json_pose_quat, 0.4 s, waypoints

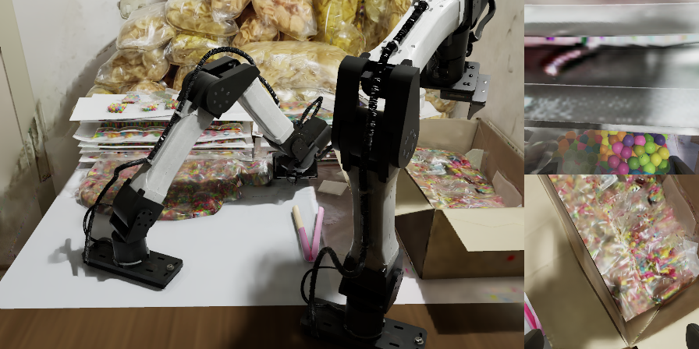R 275 -277 319, 48 -2 -88, -2 -100 2, 94. L 501 79 13, 72 37 -59, 45 -89 -1, 67. Camera -629 -319 642, 81 35 -48, 40 -92 0
{"right": {"position": [0.275, -0.277, 0.319], "rotation": [0.010, 0.968, -0.007, 0.249], "gripper": 0.094}, "left": {"position": [0.501, 0.079, 0.013], "rotation": [0.109, -0.866, -0.206, -0.441], "gripper": 0.067}}

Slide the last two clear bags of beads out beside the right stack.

{"left": {"position": [0.487, 0.074, 0.030], "rotation": [0.106, -0.866, -0.209, -0.441], "gripper": 0.065}}
